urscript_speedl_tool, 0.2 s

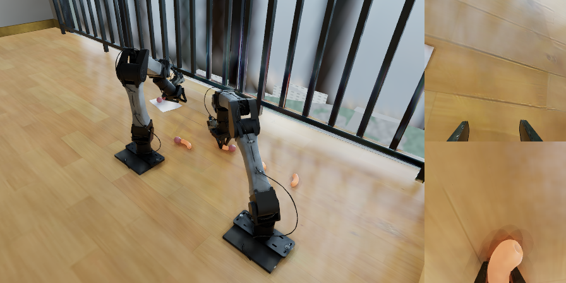R 57 774 1050, 1 100 -3, 83 0 56, 20. L -152 682 1312, 51 79 35, 82 -31 -49, 50. Camera 788, 1 58 81, 100 -1 0

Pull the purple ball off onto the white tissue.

speedl(in_tool([0.004, 0.001, -0.050, 0.00, 0.05, 0.00]), a=5) # right
rq_move(255) # right
speedl(in_tool([-0.062, 0.092, -0.006, -0.15, 0.13, -0.10]), a=5) # left
rq_move(115) # left
